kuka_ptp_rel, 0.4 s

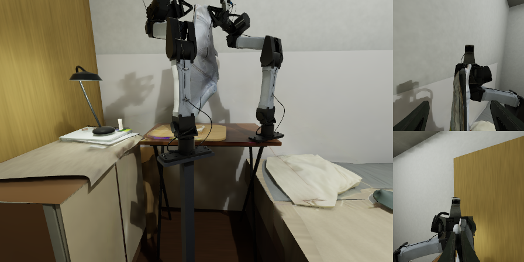R joints 6 88 100 59 -61 68, 274 -49 636, 6 89 46, 100 -7 0, 8. L joints 1 91 103 63 73 -76, 286 75 608, 9 -96 27, -100 -9 2, 80. Camera -584 529 262, 84 -49 -24, -51 -86 0

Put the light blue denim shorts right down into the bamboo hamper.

R: PTP_REL {A1 0.00, A2 0.00, A3 0.00, A4 0.01, A5 -0.10, A6 0.00}
R: GRIP(0.0)
L: PTP_REL {A1 -4.77, A2 -2.44, A3 -0.27, A4 -16.75, A5 -1.80, A6 15.21}
L: GRIP(79.9)
